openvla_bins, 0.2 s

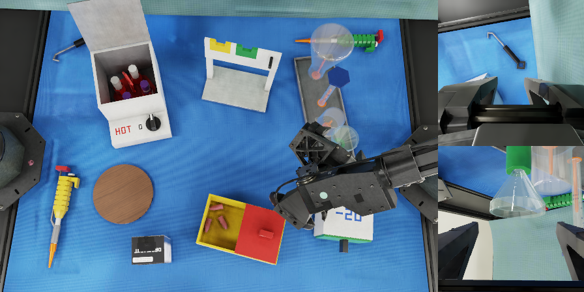R 227 -2 731, 45 -33 83, -77 -62 17, 65. L -299 -298 722, -11 24 96, 19 -95 26, 35. Camera 819, 1 -27 -96

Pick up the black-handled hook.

128 128 128 128 128 128 247 117 132 146 128 121 101 135
